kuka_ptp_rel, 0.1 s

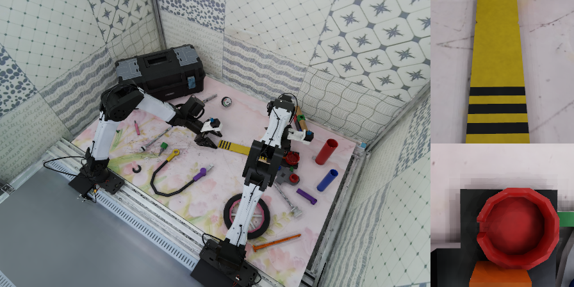R joints 10 141 131 -77 21 82, 495 -279 73, 11 -34 -93, -95 -31 0, 58. L joints -25 124 69 8 40 36, 400 -4 24, 18 -82 -55, -97 -23 1, 63. Camera -131 -339 964, 46 30 -84, 54 -84 0

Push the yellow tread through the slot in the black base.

R: PTP_REL {A1 -0.18, A2 0.12, A3 -0.74, A4 0.68, A5 -0.17, A6 -0.28}
R: GRIP(57.3)
L: PTP_REL {A1 -0.18, A2 0.46, A3 0.24, A4 0.36, A5 -0.14, A6 -0.18}
L: GRIP(63.7)
